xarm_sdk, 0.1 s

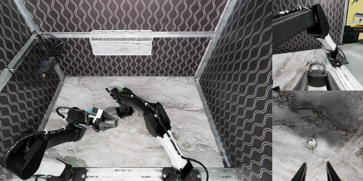R 341 8 41, 0 0 -100, 31 -95 0, 35. L 196 43 247, -18 -98 6, -98 17 -6, 32. Camera -121 -66 892, 63 0 -78, 0 -100 0
right.set_servo_cartesian([341.1, 7.6, 40.5, 179.9, 0.0, 18.3])
right.set_gripper_position(317)
left.set_servo_cartesian([195.7, 42.9, 246.6, -44.5, -85.0, 124.4])
left.set_gripper_position(291)

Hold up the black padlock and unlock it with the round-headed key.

right.set_servo_cartesian([338.7, 11.4, 37.7, 179.6, 0.7, 17.7])
right.set_gripper_position(327)
left.set_servo_cartesian([195.4, 43.0, 246.4, -44.5, -85.1, 124.4])
left.set_gripper_position(0)
